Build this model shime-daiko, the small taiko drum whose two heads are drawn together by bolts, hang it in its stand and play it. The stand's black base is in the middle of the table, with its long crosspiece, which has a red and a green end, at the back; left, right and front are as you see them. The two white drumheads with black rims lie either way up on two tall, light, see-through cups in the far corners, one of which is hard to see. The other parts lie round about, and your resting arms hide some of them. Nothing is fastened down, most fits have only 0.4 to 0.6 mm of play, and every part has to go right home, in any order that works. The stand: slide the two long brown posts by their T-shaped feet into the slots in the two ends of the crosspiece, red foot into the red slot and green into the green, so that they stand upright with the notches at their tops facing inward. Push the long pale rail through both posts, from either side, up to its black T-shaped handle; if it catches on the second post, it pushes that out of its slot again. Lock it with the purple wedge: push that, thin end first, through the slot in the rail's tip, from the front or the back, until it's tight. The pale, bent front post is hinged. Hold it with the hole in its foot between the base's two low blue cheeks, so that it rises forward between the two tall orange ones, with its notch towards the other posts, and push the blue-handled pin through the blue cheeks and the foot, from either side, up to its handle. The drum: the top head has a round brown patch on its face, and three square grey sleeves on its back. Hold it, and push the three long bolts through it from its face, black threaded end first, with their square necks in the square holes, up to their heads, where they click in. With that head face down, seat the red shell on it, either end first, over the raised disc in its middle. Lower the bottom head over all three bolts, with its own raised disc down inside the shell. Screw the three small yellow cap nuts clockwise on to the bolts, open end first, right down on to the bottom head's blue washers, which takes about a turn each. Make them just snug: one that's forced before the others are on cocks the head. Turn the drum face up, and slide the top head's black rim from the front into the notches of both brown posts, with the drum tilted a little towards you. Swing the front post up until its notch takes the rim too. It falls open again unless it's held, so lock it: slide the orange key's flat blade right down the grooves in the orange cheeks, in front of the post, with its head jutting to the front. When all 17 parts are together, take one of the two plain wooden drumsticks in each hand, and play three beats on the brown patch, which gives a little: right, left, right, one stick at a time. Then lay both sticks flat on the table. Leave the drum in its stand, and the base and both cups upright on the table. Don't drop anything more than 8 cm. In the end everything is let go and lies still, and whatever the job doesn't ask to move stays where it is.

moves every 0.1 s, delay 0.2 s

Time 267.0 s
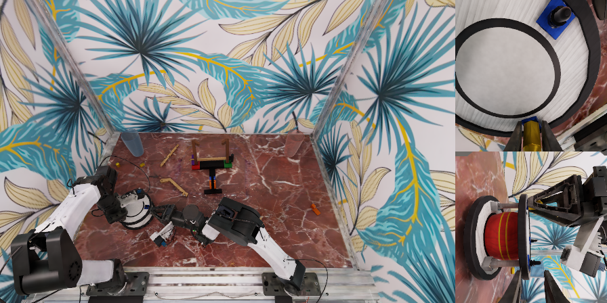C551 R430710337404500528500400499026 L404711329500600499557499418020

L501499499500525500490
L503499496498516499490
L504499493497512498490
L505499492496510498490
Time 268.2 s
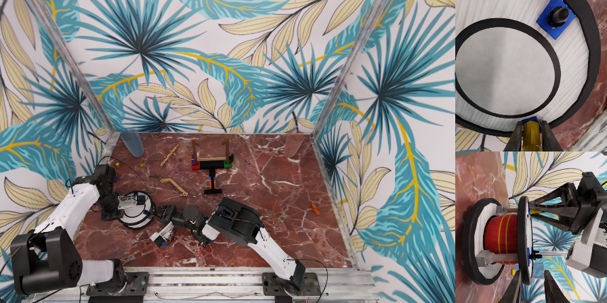C551 R430710337404500526500400499026 L401711332497600503527504404020

L507501491497479496490
L507501492497468496490
L506501496499461496490
L505501501501469498490
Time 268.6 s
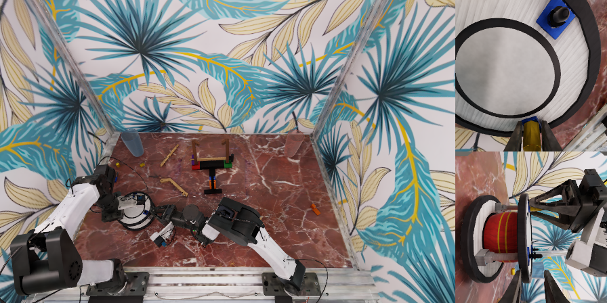C551 R430710337404500527500400499026 L402711330498600500535501406020

R499499498 L502501507504478499490
R499500498 L500501510505485500514
R499500497 L498501510505489501509
R499500497 L497501511505491502508
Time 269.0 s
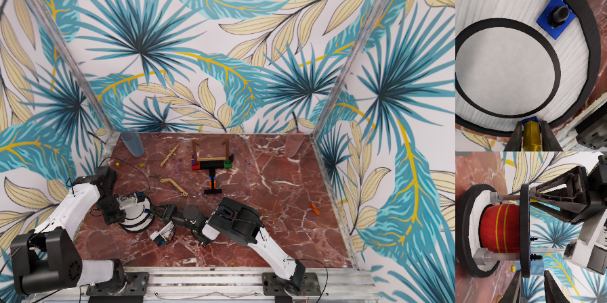C551 R431710338404500529500400499026 L404711327501600495554495416020

R499500497 L496501512506492502500
R499499498 L496501513506493502500
L496501512506495502500
L496496509504497502500
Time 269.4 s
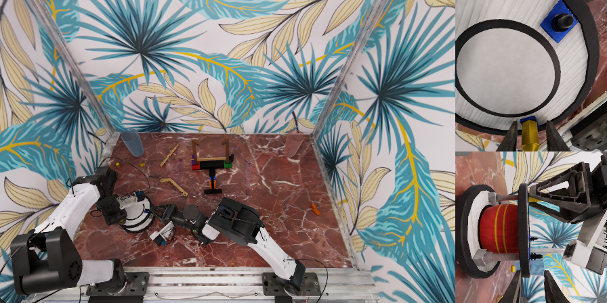C551 R431710338404500529500400499026 L404711326502600495558495419029

L497492505503499502500
L497492503
L497492502
L497493502
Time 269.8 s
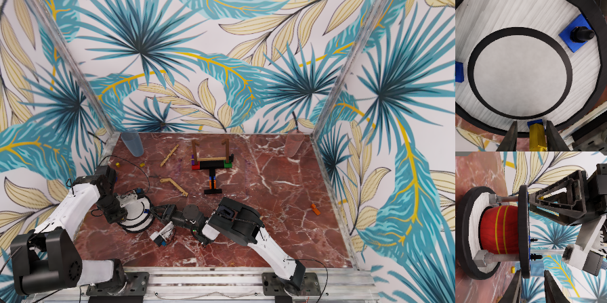C551 R431710337404500528500400499026 L404711328502600499561498421029

L497493502
L497493502
L497493502
L497494501
L498497500
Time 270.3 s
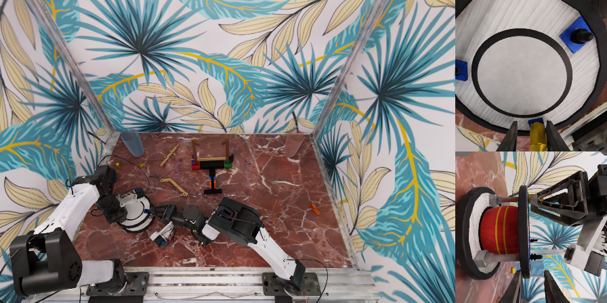C551 R431710337404500528500400499026 L404710329501600499562499421029

L498499500
hold
hold
hold
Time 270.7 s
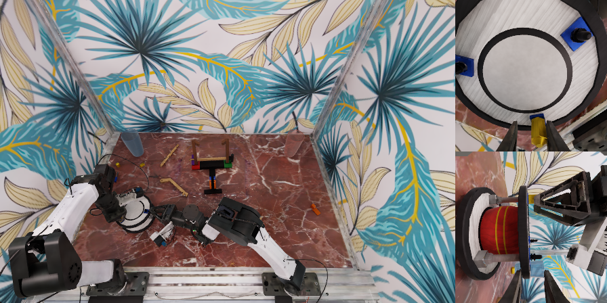C551 R430710337404500528500400499026 L403709329500600500562500421029

hold
R507501498 L500501498
R513501497 L499501495499499500500
R513501496 L500501496
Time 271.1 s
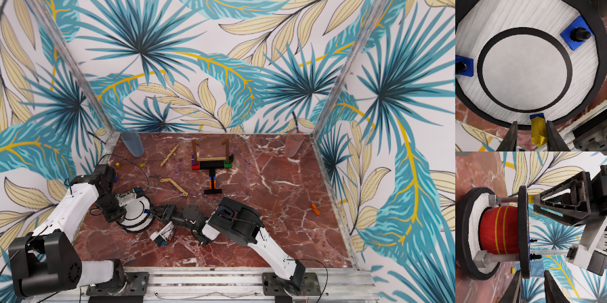C551 R430710337404500528500400499026 L403709329500600500561500421029

R515499496 L500502494
R515492497 L500503493
R516490496501500503500 L500503491
R512487497501500503500 L500504491
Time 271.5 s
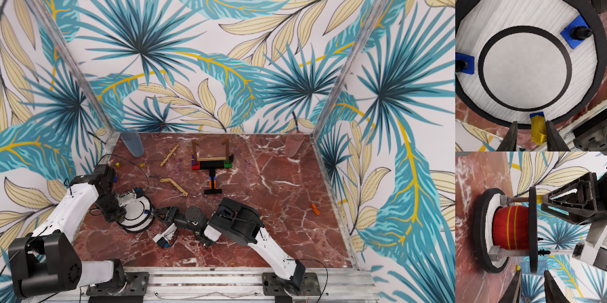C551 R433713336404503528497400500026 L403708329500600500561500421029

R510483497502500504500 L500505491
R510482498502500504500 L500507491497499499500
R512484497502500504500 L500507491497499499500
R513485497502500503500 L500507492497499499500
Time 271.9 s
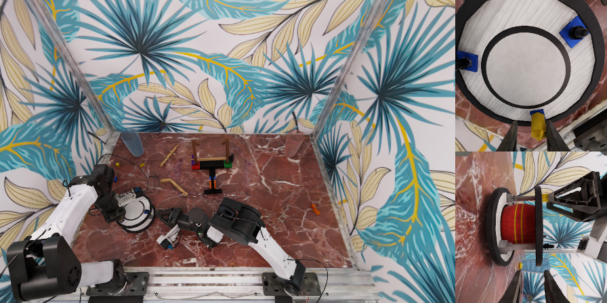C551 R436714335404503528497400501026 L403707329499600502561502421029

R512486497502500503500 L500507492497499499500
R508485498502500504500 L501505493
R505484499502500504500 L501503496
R504485499501500503500 L501501498
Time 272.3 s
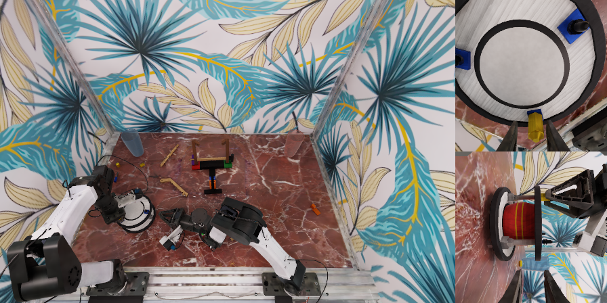C551 R439714335404503528497400501026 L403709327500600500561500421029

R504487499
R505487499
R504489500
R502494500
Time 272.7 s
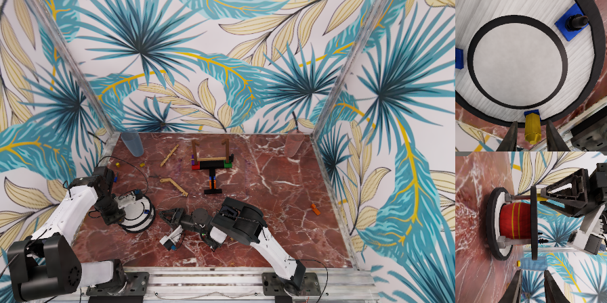C551 R439713334404502527498400500026 L403709327500600499561499421029

hold
hold
hold
L501501500500500499470
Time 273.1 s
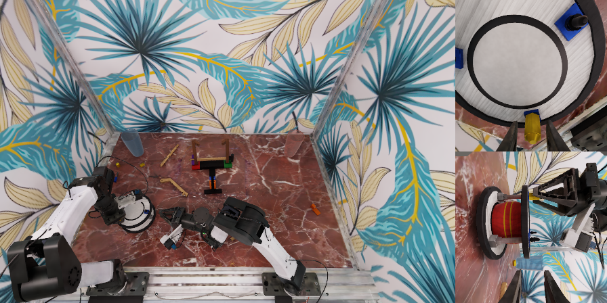C551 R440710335404500528500400499026 L403709327500600499561499421029

L501500500500500499470
L501500501500500499486
L501501501500500500486
L501500501500500500486
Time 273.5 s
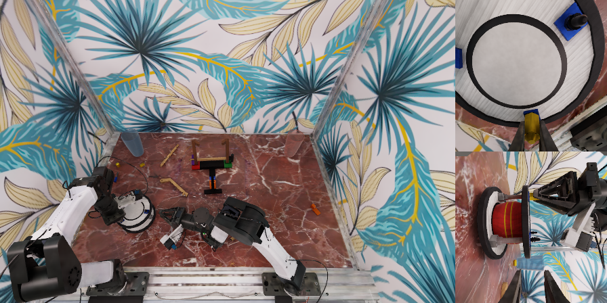C551 R440710335404500528500400500026 L403709326500600499562499421014

L501501501
L500502501
L500502501501512500490
L500502501501523500490
L500502501501533500490
L500502501501537500490
L500502502501540500490
L500502502501541500490
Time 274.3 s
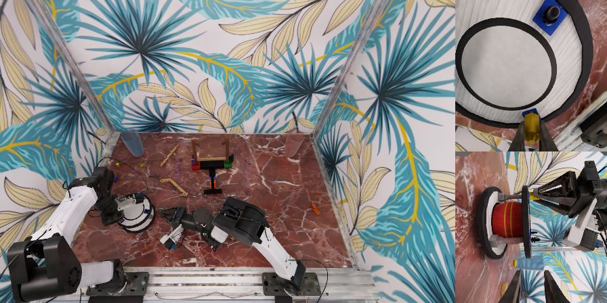C551 R440710335404500528500400500026 L403709326500600499545499411014

L500502502500531500490
L500502502500520500490
L500502501500511500490
L500502501500506500490
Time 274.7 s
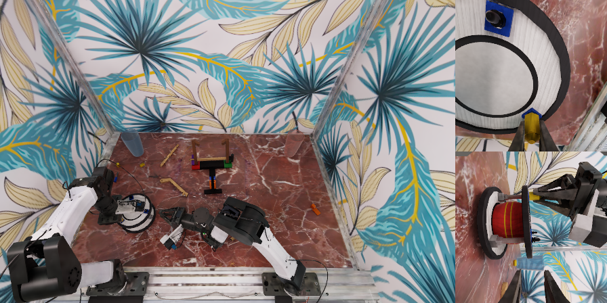C551 R440710335404500528500400500026 L403709326500600499514499401014

L500502501500504500490
hold
hold
hold
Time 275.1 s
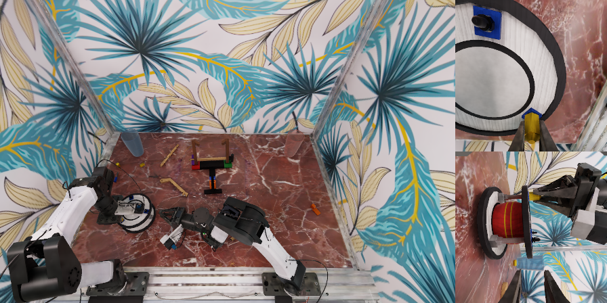C551 R440710335404500528500400500026 L403709327500600499507499400014

hold
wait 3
L500500501500499500515
L500498500499499500515
L500498500499499500513
